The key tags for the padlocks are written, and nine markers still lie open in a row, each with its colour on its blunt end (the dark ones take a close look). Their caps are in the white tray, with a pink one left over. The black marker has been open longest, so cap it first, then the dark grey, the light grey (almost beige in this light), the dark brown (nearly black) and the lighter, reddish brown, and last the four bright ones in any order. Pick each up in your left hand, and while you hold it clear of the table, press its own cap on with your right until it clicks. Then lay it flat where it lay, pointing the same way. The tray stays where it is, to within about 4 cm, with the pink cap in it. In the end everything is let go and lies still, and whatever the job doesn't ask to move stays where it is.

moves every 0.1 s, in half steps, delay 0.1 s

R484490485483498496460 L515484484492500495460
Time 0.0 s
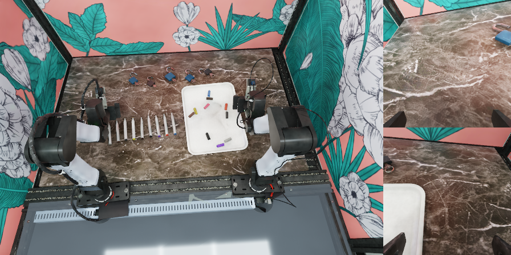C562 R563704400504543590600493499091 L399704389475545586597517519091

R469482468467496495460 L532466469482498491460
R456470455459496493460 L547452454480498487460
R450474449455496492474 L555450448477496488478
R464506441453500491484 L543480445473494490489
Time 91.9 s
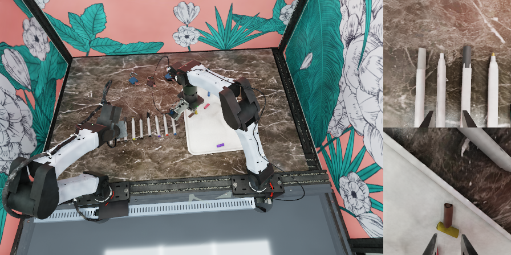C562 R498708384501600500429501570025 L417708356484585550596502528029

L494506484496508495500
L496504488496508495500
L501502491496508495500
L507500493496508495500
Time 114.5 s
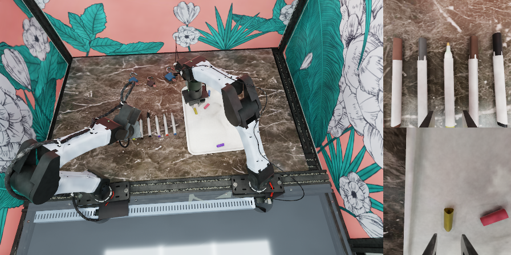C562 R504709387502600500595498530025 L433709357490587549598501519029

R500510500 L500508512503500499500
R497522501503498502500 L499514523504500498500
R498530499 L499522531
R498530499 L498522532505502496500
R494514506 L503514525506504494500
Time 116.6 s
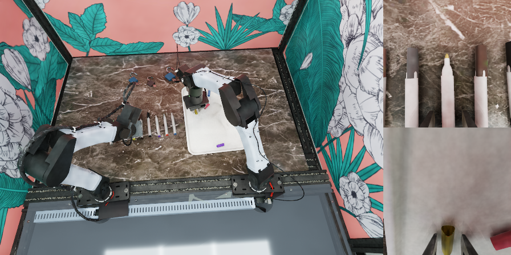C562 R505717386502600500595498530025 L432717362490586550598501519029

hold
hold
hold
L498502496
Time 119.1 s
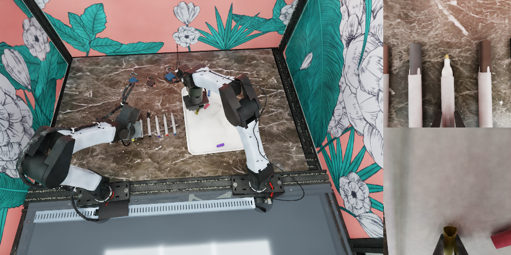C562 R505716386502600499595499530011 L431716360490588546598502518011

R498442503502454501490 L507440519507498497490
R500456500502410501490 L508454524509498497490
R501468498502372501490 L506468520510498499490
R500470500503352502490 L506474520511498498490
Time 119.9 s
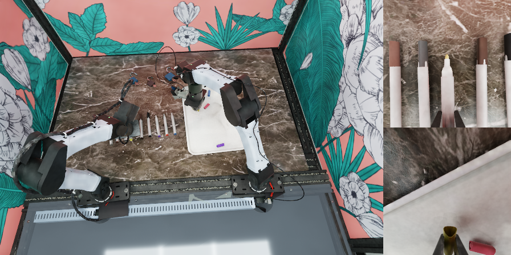C562 R505713387502600498533501594011 L431711360490589545598502518011

R491442506531424522490 L509474515502510489490
R479426515538436527490 L515470510495522482490
R466424523543444530490 L531468503487532475490
R459430523543448530490 L547474494482542472490
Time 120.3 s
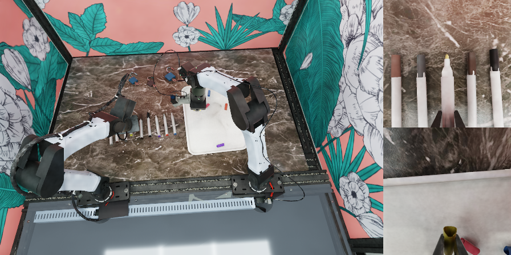C562 R505708386493599509493490599011 L432705364498587548599494515011

R454436520542450527490 L563484484477548469490
R446438520542452527490 L568490480476550468490
R440440516545452527490 L576494478476552468490
R433440511547452526490 L578498479477552466490
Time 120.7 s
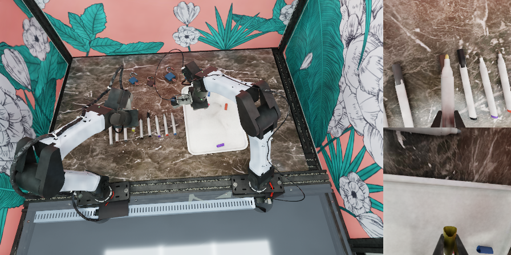C562 R501705387480596521475474593011 L441701365519589541598480496011

R431444508550452525490 L581498478478550464490
R431444508553454525490 L581496481481548464490
R434446507556456524490 L583494482483548460490
R436446506559458524490 L584494485484548459490
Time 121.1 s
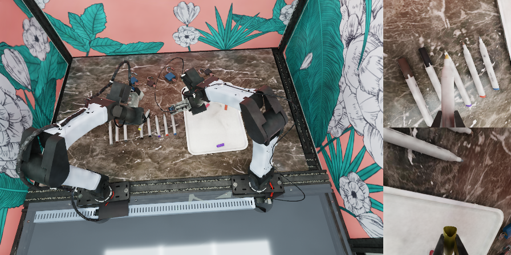C562 R495705384469589532458457580011 L451700365540587528591465479011

R440444509561460523490 L582492487485548457490
R445442515561464523490 L577492488487546458490
R453436522552472522490 L559492486491536466490
R460432529540484519490 L550492485493532467490
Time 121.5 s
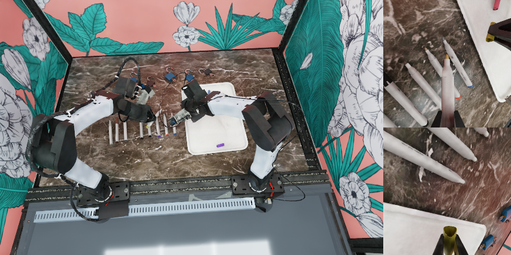C562 R491706381458581541448442562011 L461699366557581515579450465011

R466430530532490516490 L544492488492530468490
R470436524525494514490 L544492495494528470490
R476442518520496513490 L538494493494526472490
R480446516517496511490 L533494490494524472490
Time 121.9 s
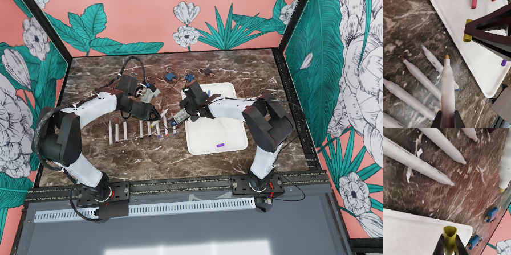C562 R489704383454577545448436556011 L466699366566575507570442458011

R484452514515498510490 L530494491494524472490
R489470510510498507490 L528496494492524471490
R491484506 L529496492492524471490
R495494504 L524496489493520474490
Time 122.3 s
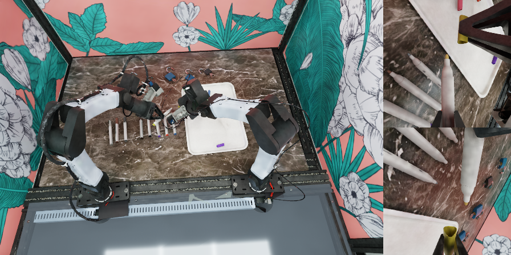C562 R487698385450572549449430551011 L469698368573569502561436453011

R498496503 L520494484493516478490
R498496503 L514494483494512484490
R498496503 L513494484493510486490
L510498485492508487490
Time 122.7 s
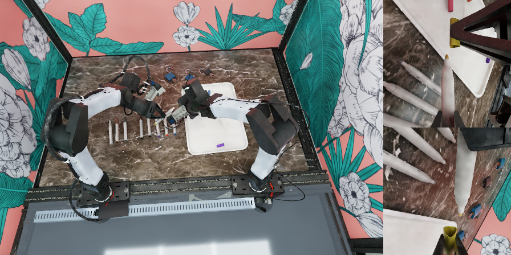C562 R486698385450571549450430550011 L470698368575566499557434451011

L508498484492508487490
L507500485492506490490
R501504498 L505498489495504492490
R501504498 L504498493
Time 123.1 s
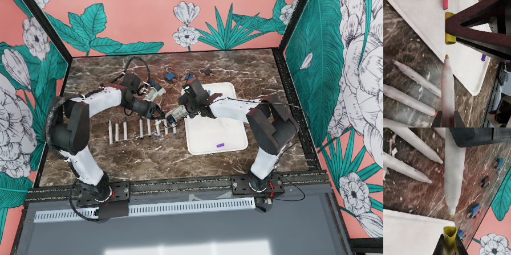C562 R486697385450571549450430550011 L471698366578562495553430451011

R501504498 L502500497
R501504498
hold
L498504499
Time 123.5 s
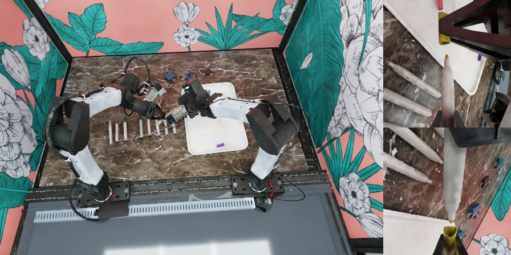C562 R486697385450571549450430550011 L472698366579561494551429451011

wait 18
R498502492
R495504485
R497504486
R501504491
R501502491
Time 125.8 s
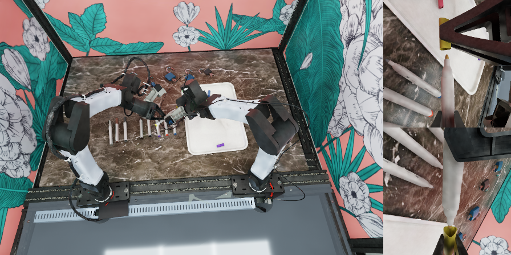C562 R485698383449571549449430550011 L472698366579561494551429452011

R496500488
R492502483
R492502483
R494502484
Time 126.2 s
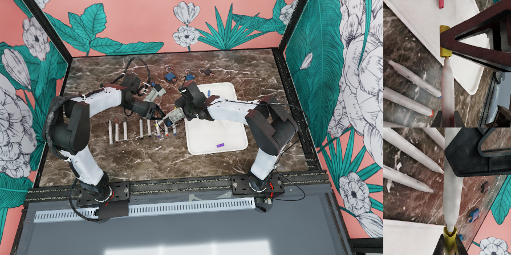C562 R483698381449571548449430550011 L472698366579561494552429452011

R493500486
R487500480499502502490 L502496504503500499490
R480500473496498502490 L505492508507500497490
R473500464495492504490 L507488514509502497490
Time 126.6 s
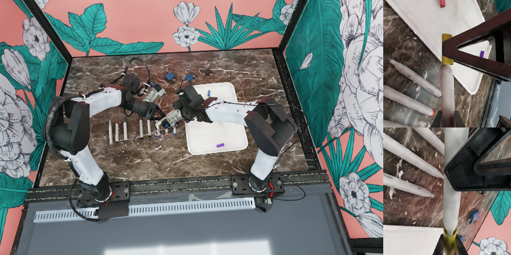C562 R482698380451571550450430551011 L471698366578562494552430452011

R466498457494488506490 L510484521513502494490
R467498459493486507490 L513480525516502494490
R463498454490484508490 L515476531520502491490
R466498457490482508490 L515476531520502491490
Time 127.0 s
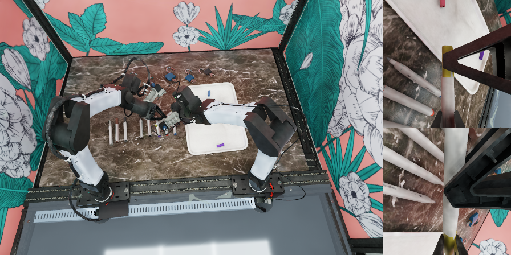C562 R480698378450571550450430551011 L471698366578562494552429452011

R467498459490482508490 L514476530520502491490
R467498459490482508490 L513476532520502491490
R467498459490482508490 L514476530520502491490
R474498466493486507490 L513480525516502494490
R481500474494488506490 L509484520513502494490
R487500480495490504490 L506488516509500497490
R489500483496492502490 L506490513508500495490
R493500488496494502490 L505492510507500497490
R497500491497496501490 L505492508504500498490
R500500496500498500490 L502494504
R504500500 L502496501500500500490
R504500500 L502496501
L502496501
R504500498 L502496501
L502496501
L502496501
L501496503
L501496503
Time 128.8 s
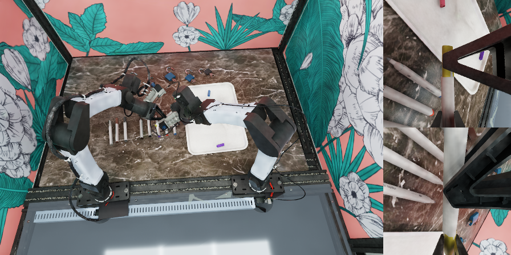C562 R480698378450571550450430551011 L471698366578562494552429452011

L501496503
L501496503
L501496503
L502496504
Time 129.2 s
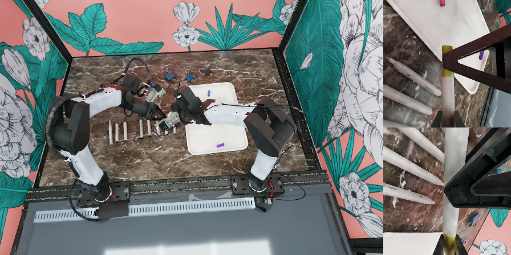C562 R480698378450571549450430550011 L471698365578562494552429452011

L501496503
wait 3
R503502499499502497516
R503502499499502497516
R502502501499502497513
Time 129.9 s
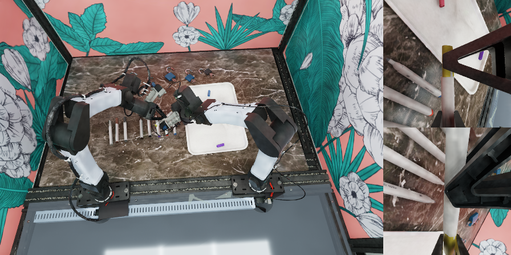C562 R481698377450572548449431551025 L472698366579562494552430452011

R498496506
R498496506
R498496506
R501492503
R506488499
R520474494 L492502490
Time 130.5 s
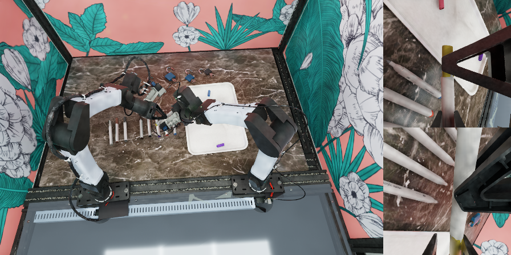C562 R481698377450572549449431551025 L472698366579562495552430452011

R537460491 L485502483
R554464480489508495500 L474504478501490513490
R565478470475514491500 L466506471502482523490
R574500460465518484500 L460504474504474531490
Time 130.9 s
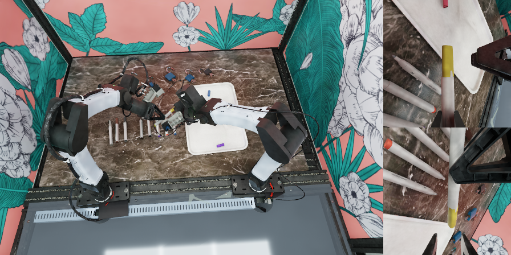C562 R486692373452574547449433553025 L468698364576565498557432454011

R580506454459522483500 L456508483505470537490
R562502464467518488500 L464514489502476530490
R563504462470518488500 L462522489499476531490
R568508458470520488500 L457526489499474531490
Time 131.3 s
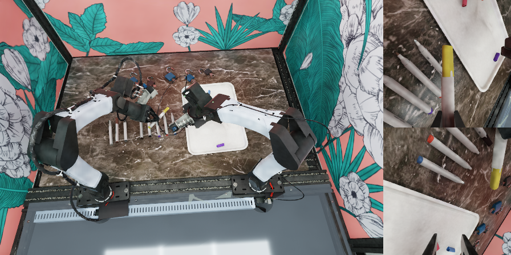C562 R497693366462585538449447568025 L463697363566574510571442460011

R565508459472518489500 L458524487500476529490
R570514457472520489500 L456520491503474528490
R574524452471520486500 L454520494503474528490
R575532451470520483500 L454522494503474528490
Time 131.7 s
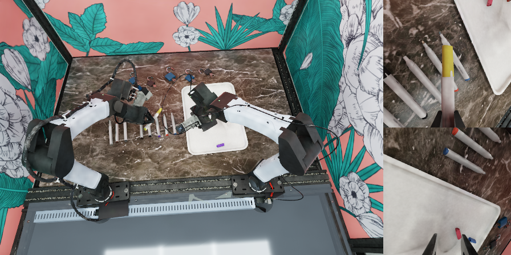C562 R506693361470590531452458577025 L456698363555582519582452469011

R578540446467522481500 L451522495505474529490
R579544444467522481500 L446524496505472529490
R571542449470522480500 L450522496506474528490
R571548449468522479500 L448524500508470529490
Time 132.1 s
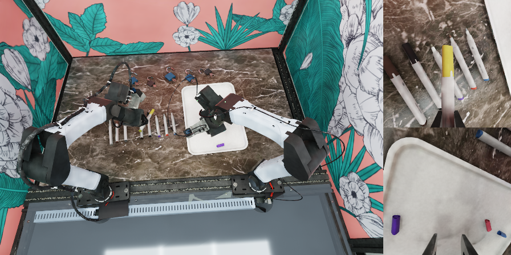C562 R517698353481596521457473586025 L449700362541587527591464479011

R570552450468524477500 L442524501511468531490
R560546458473522480500 L452522500510472525490
R556550458471522479500 L450522503511470526490
R554554461469526475500 L448524507514466530490
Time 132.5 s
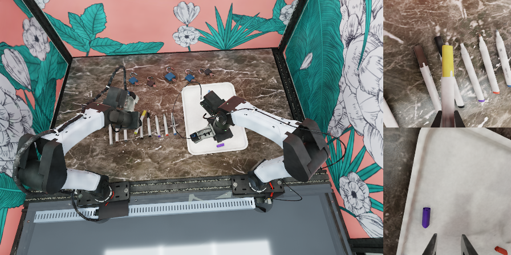C562 R525703348490599511463486592025 L442703362527590535596475490011

R544548469472522477500 L443532506516462534490
R532534476480514483500 L443534506519458536490
R523518484488508490500 L451534509522456536490
R519514486491506492500 L459532512525456535490
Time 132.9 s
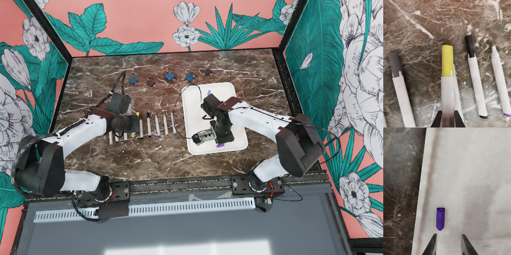C562 R528707346496600504470495595025 L436708361507590542599490505011

R519514486491506492500 L465530518523460527490
R519514486491504492500 L463534521520464520490
R517512489491504492500 L467532517516474513490
R512508493494502494500 L476530511512484510490
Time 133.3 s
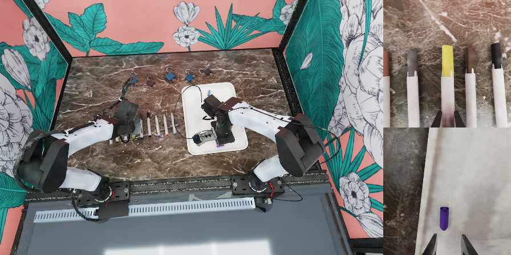C562 R530708345499600502471498596025 L433713363492587549598498519011

R507504497 L484522506509490508490
R503502499 L488520504507492507490
L489514502505494508490
L489512498503496507490
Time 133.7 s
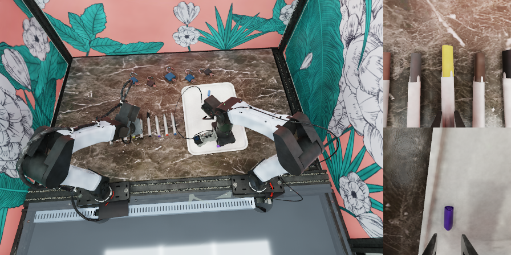C562 R530709344500600500472500596025 L432715364491585551598497522011

L489510495502496508514
L487510494502496508513
L488510492502496508511
L487512491499496509500
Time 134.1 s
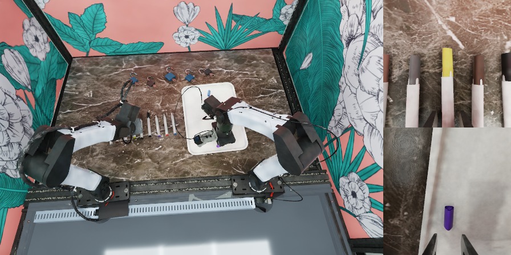C562 R530709344500600501472500596025 L432715365491585552597497522023

L490510493500498507500
L492506497
L495500497
L498494499
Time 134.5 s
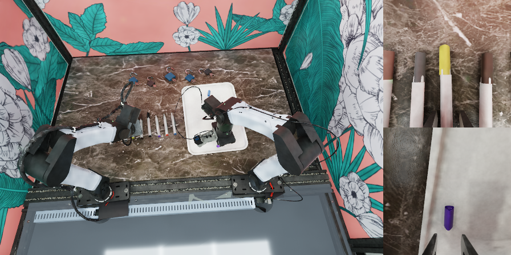C562 R531709344500600501472500596025 L431717364487584552597500524023

L500480500
L503464499
L503450499
L504436505
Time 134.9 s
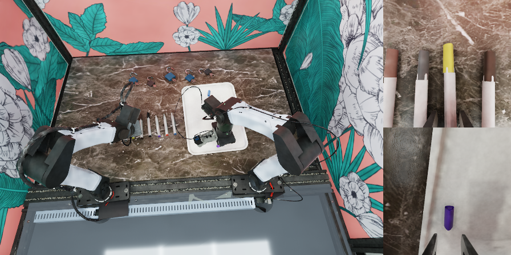C562 R531709344500600501472500596025 L430714363487584552597501524023

L528444501498500499507
L550456492496500500507
L572472485493502500500
L576486482490498501500
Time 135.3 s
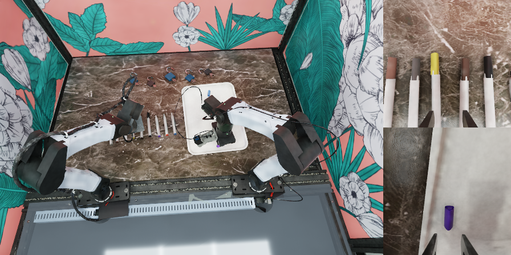C562 R531709344500600501472500596025 L439707364490583554598499520029

L555494485492494502500
L549496487493492503500
L543496489494492501500
L546496492494494501500
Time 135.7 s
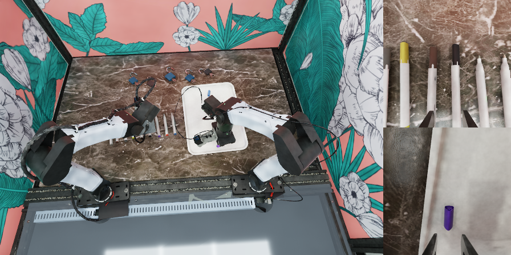C562 R531709344500600501472499596025 L450707362490585551598500520029

L538496493497494501500
L529498495497496501500
L522500495
L518498498
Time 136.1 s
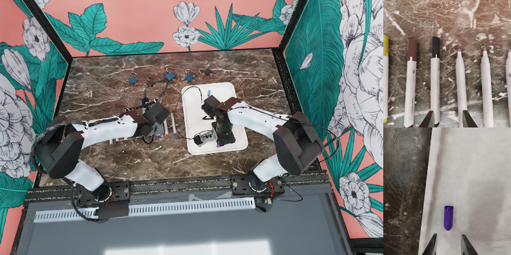C562 R530709344500600501472499596025 L456708361490586551598499521029

L516496498
L514496497
L513496499
L514498497495498504500
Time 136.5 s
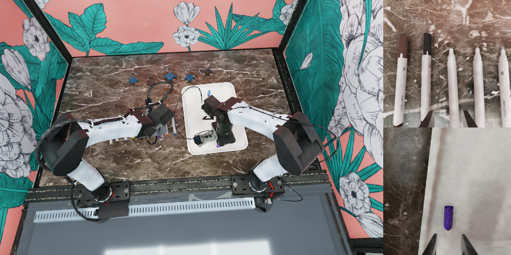C562 R530709344500600501472499596025 L459709361490586551598499521029

L511496498495498504500
L506494499
L499494497
L497494498
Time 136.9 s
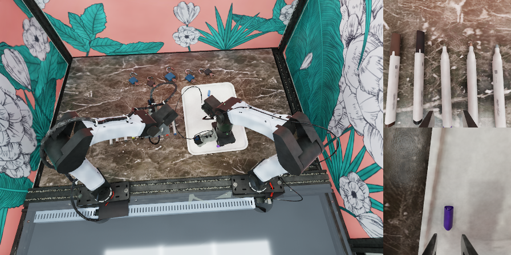C562 R530709344500600501472499596025 L461709361490586550598499522029

L497494498
L497494498
L498494499
L498494499
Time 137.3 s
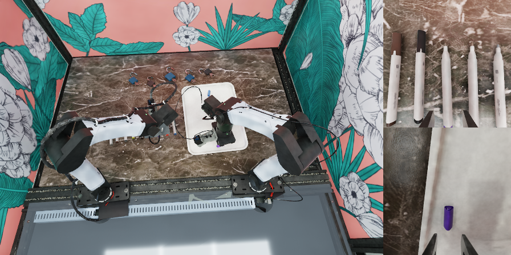C562 R530709344500600501472499596025 L461709361489586550598499522029

L497498498
L497500498
hold
hold
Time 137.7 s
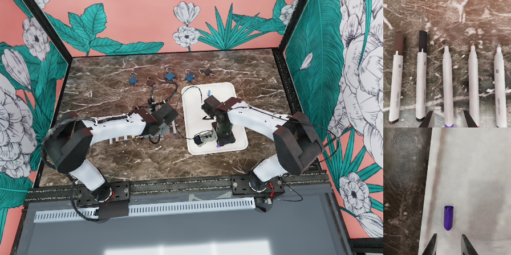C562 R530709344500600501472499596025 L461709360488586549598501522029

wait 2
R499508502 L497510515502500497500
R497518505502500501500 L494522527503498495500
R497516505 L495520526
R497518505 L494526524
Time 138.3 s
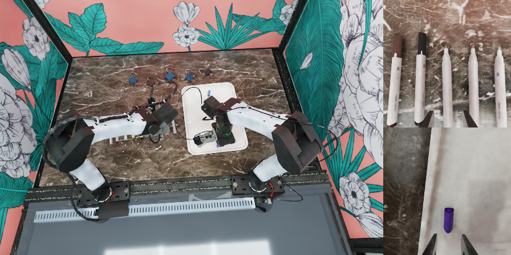C562 R531711344501600500472500596025 L460710363488586549597500524029

R497516505 L496528521
R498516503 L495528516
R498516503 L493532510
R497514505 L497530505498504499500
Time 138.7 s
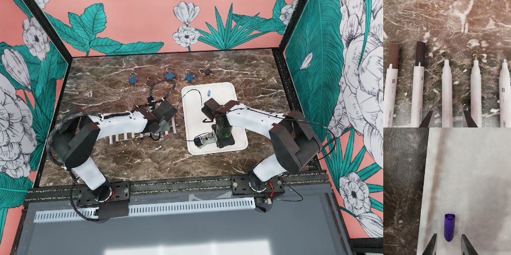C562 R531714344500600501472500596025 L460712366488585550597500524029

R498514503 L498528503
R498514503 L496528500496504500500
R498516503 L492526495
R498512503 L493524493
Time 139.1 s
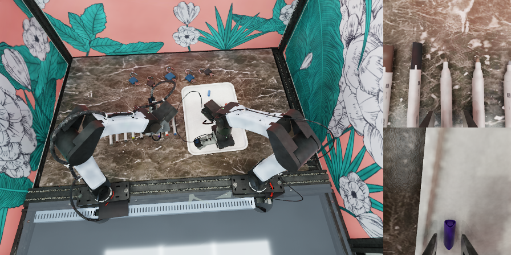C562 R531716344500600501472499596025 L460715367487585550597501524029

R499510502 L493520493
R499508502500498500500 L496516495
R499506502 L498514496
R499504502 L496514495
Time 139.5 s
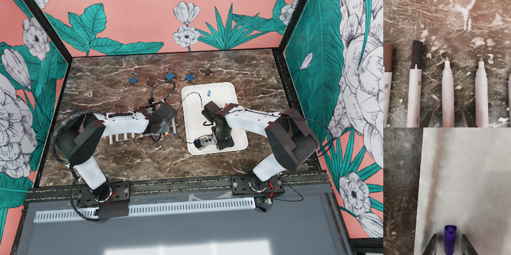C562 R531717344500600501472500596025 L459716367487585550597501523029

L496514495
L499512494
L502506497
L503502499
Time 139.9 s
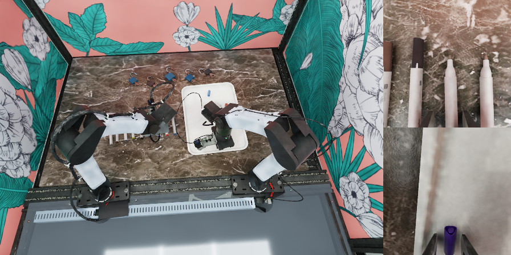C562 R531717344500600501472500596025 L459717366488586549597501523029

hold
hold
hold
R499502502500500500474 L499502497499498502470
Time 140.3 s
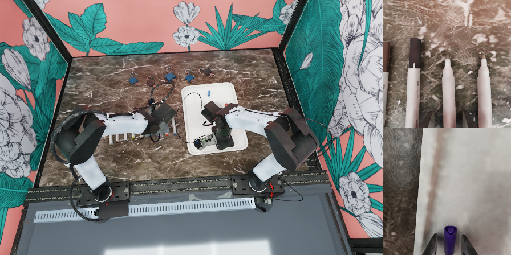C562 R531717344500600501472500596025 L459717366489586549598500522029

R499500502500500500474 L499502497499498502470
R502500497498500499490 L499502497499498502489
R502500497498500499490 L498502499500498500490
R502484497498500499490 L498486499499498502490
R502468497 L498470499
R502450497 L499452497
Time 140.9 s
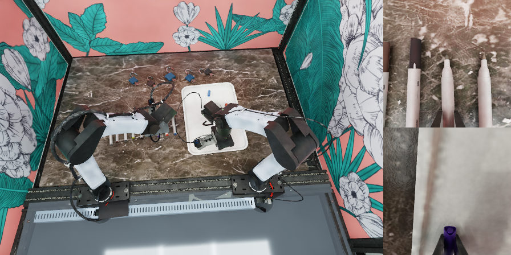C562 R531717344501600500472500596011 L459717366488587549597501522011

R499434502 L502436501
R499444502502544504490 L507432504499512487490
R501462498502590501490 L507438504494522477490
R503478495500628500490 L508448503488534471490
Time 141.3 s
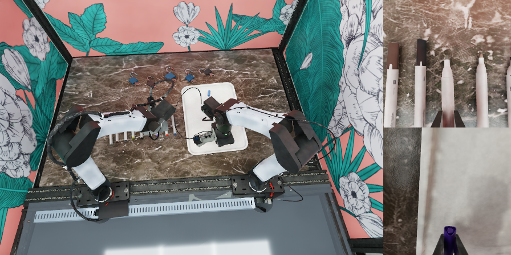C562 R531711345501600501485500599011 L459711366492588547598498520011

R500482496500648500490 L509460497484540470490
R497482501503658502490 L518468488484548470490
R495482504503664502490 L524468482485550469490
R495482504505666503490 L529464481487552465490
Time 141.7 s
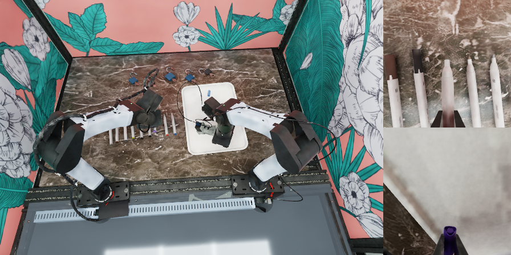C562 R532711343503600499553499585011 L458707367512592538599485505011

R492482505505668503490 L534458481488552464490
R492482505505668503490 L537456483492552461490
R492482505505668503490 L543452485493552460490
R480466520512634515490 L548448493498552456490
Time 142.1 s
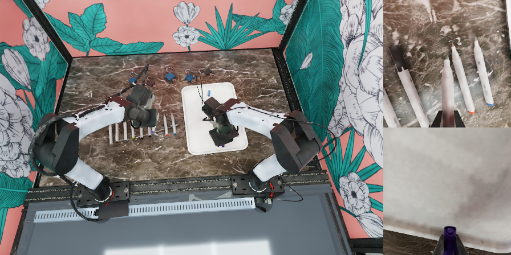C562 R533711342504600498598497522011 L460706364532591525595470488011

R466448538519600526490 L552444498501552455490
R448440559526570534490 L551452502502548456490
R433440578528554537490 L548460503501546458490
R437452571524540532490 L542464501502538463490
